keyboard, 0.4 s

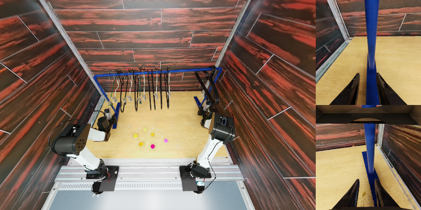R 410 730 545, 10 31 94, 99 7 -13, 35. L -403 720 460, -13 30 94, 99 5 12, 36. Camera 796, 0 79 62, 100 0 0

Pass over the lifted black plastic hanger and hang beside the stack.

R> a55 r2 s67 k7 e1 j4 z2 L> d61 r6 s51 k1 e3 x1
